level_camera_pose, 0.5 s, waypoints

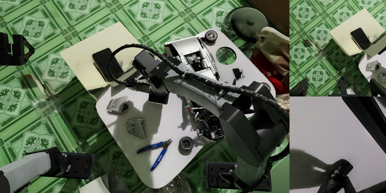R 36 728 217, -1 100 9, 18 -8 98, 24. L -330 435 242, 4 89 45, 100 -1 -6, 93. Camera 746, -2 96 27, 100 2 0
R509682304499600509518492598024 L417609311504589545600499494093

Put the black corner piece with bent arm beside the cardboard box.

R509682305498600509519491598021
